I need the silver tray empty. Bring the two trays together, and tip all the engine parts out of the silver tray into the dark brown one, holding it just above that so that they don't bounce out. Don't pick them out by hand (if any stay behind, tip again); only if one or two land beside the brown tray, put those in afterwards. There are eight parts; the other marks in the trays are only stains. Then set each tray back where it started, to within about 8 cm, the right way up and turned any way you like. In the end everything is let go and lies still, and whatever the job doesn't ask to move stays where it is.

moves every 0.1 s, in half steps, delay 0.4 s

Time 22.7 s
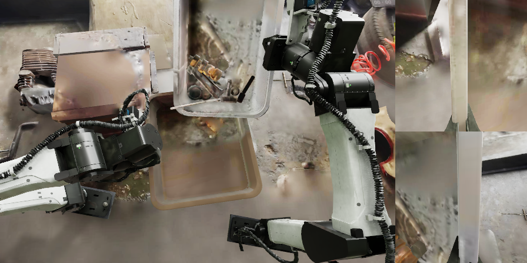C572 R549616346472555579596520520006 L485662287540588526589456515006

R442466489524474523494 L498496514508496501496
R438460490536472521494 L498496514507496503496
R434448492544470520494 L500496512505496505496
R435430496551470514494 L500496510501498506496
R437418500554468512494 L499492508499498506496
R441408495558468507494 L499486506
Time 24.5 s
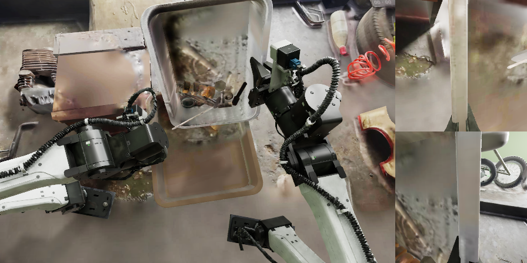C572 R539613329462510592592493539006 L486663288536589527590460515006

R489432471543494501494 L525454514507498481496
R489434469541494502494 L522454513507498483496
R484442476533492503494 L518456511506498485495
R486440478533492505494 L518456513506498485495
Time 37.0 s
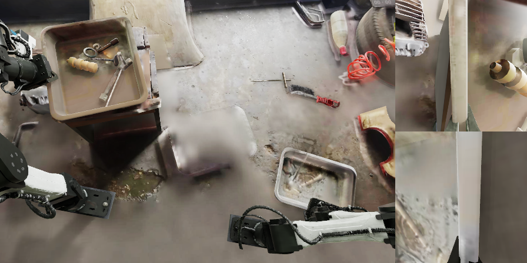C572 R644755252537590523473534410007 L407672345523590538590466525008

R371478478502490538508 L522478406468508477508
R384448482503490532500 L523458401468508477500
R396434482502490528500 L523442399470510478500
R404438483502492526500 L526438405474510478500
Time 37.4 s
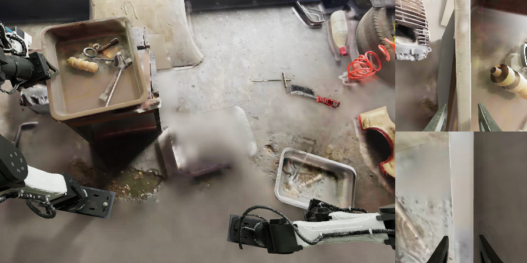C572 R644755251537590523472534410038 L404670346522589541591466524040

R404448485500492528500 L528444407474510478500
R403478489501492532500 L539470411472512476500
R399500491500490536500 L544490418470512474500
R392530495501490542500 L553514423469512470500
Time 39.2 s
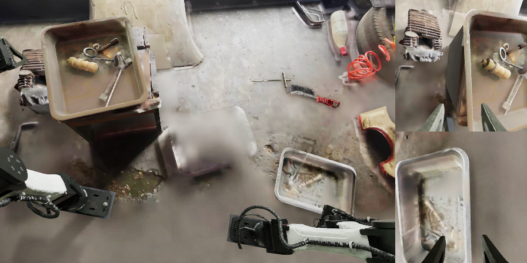C572 R643729245547586520472536411043 L396647340518587545593469522045

R406542505502490538500 L534528448473502480500
R406542505504490538500 L535528450473502482500
R406542505504490538500 L535528450473502482500
R412540504502490536500 L535528450473502482500
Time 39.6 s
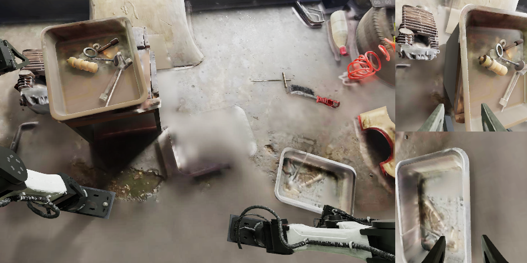C572 R643729245547586520472536411043 L397647339521587544592467521045

R418538505503490534500 L535528450473502482500
R420538504503490534500 L535528450473502482500
R420536504503492534500 L533526452475502482500
R420536504503492534500 L530524457477502483500
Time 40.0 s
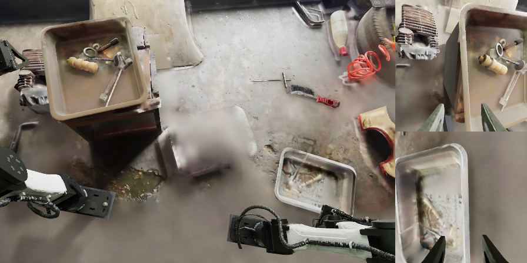C572 R641729244546587520472536411043 L397647339521587544592467521045

R420536504503492534500 L525520464482502487500
R420536504503492534500 L519516469484500488500
R420536504503492534500 L520516471484500488500
R422536504503492534500 L518514473484500490500
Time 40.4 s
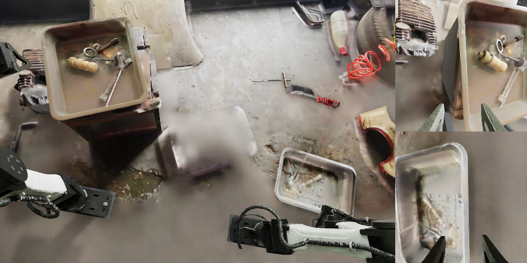C572 R641729244545587520472536411043 L398648337523588541592466521045

R422536504503492534500 L518514473484500490500
R422536504503492532500 L518514473484500490500
R422536504503492532500 L518514473484500490500
R424534504503492532500 L516514473486500490500
R424536504503492532500 L514512475486500490500
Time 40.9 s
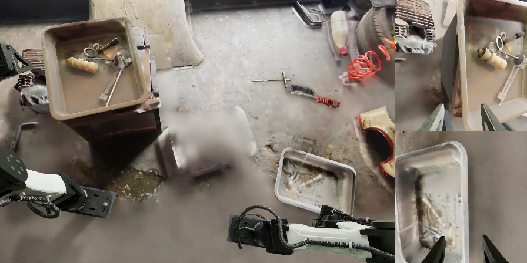C572 R641729244545587520472535411043 L399649336524588540591465521045

R424536504503492532500 L511510482489500492500
R424534504503492532500 L510508486491500493500
R424536504503492532500 L508508489493500495500
R422536504503492532500 L507508491493500495500
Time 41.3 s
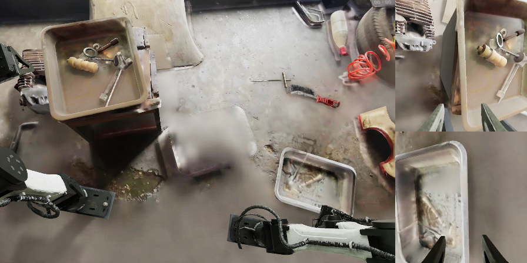C572 R641729244545587520472535411043 L400649335526589538591464522045

R424534504503492532500 L507508491493500495500
R424534504503492532500 L507508491493500495500
R424534504503492532500 L507506491493500495500
R424536504503492532500 L507508491493500495500
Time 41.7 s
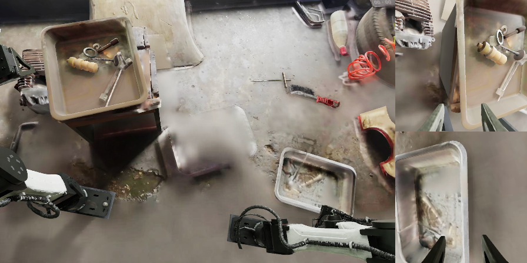C572 R641729244545587520472535411043 L400649334526589537590464523045

R424536504503492532500 L505506491495500497500
R426534504503494532500 L505506493
R430532503503494530500 L505506493
R432532503503494530500 L503506493
R432532503502494528500 L503506493
R434530502502494528500 L503504493
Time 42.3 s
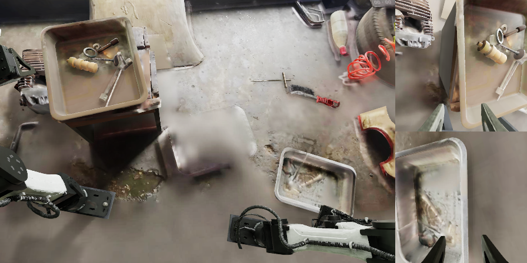C572 R640730245544587521473535411043 L401649334527589536590464523045

R434530504502496528500 L503504493
R436530504502496528500 L503504495
R436530504502496528500 L503504495
R436530504502496528500 L503504495
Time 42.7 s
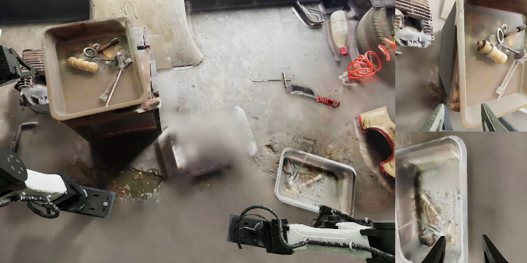C572 R639730245543588521473535410043 L401650334527589536590463523045

R436530504502496528500 L503504493
R436530504502496528500 L503504495
R440528503502496526500 L503504495
R450524502501496522500 L503504493
R462520500501498518500 L503504495
R467518499500498514500 L503504493
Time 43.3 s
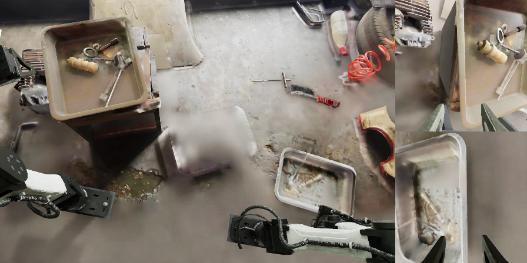C572 R638730245542588522473535410043 L401650334527589536590463523045

R471516498498498514500 L503504495
R471516498498500514500 L503504495
R473516498500500514500 L503504495
R475516498500500512500 L503504493
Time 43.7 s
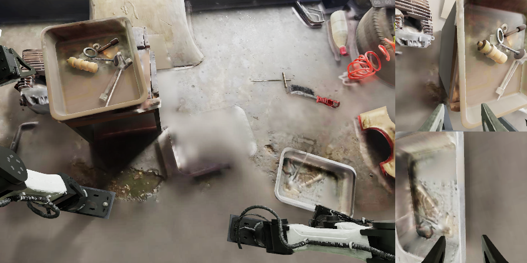C572 R635732245537590523472535410043 L401650334527589536590463523045

R477514497500500512500 L503504493
R477514497500500512500 L503504495
R477514497500500512500 L503504495
R477514497500500510500 L503504495
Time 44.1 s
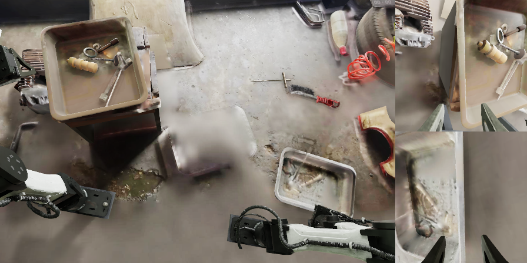C572 R634732245536590523472534410043 L401650334527589536590463523045

R477514497500500510500 L503504495
R480514499500500510500 L503504495
R480512499500500510500 L501502496
R482512499500500510500
R482510499499500508500
R484510499499500508500
R484510499499500508500
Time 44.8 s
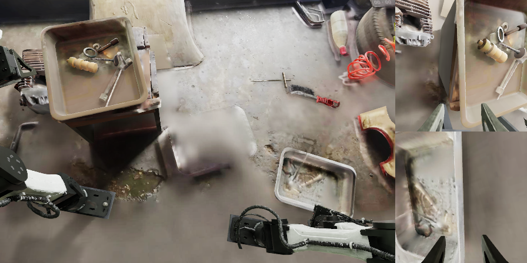C572 R634732245535591523471534410043 L401650333528590535590463524045

R484510499499500508500
R484510499499500508500
R484510499499500508500
R484510499499500508500
R486508500499500506500
R492506499
R496504499
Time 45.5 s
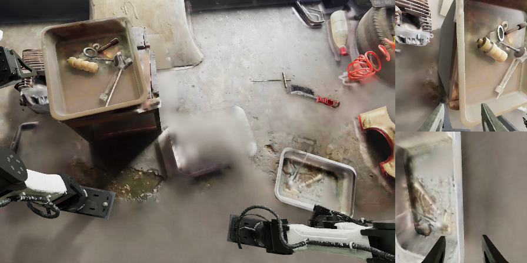C572 R633732245535591523471534410043 L401650333528590534590463524045

R496502499
R498502500
hold
hold
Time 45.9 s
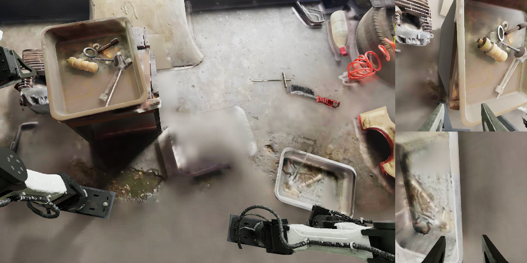C572 R632733245532592523470533410043 L401650333528590534590463524045

hold
hold
hold
hold
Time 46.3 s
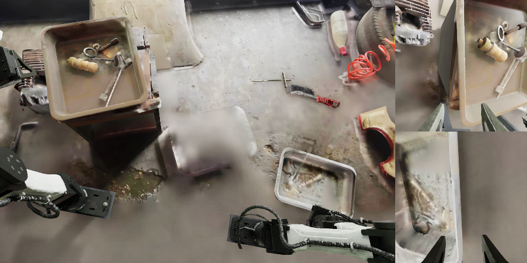C572 R631733245532592523470533410043 L401650333528590534590463524045

hold
hold
hold
hold
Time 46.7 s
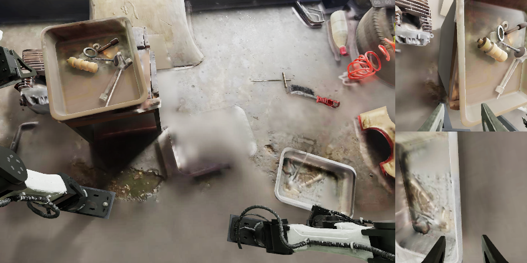C572 R631733245532592523470533410043 L401650333528590534590463524045

hold
hold
hold
hold
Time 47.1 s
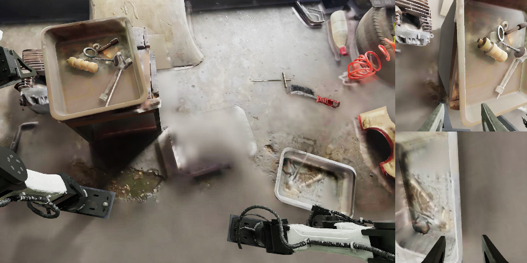C572 R631733245532592523470533410043 L401650333528590534590463524045

done
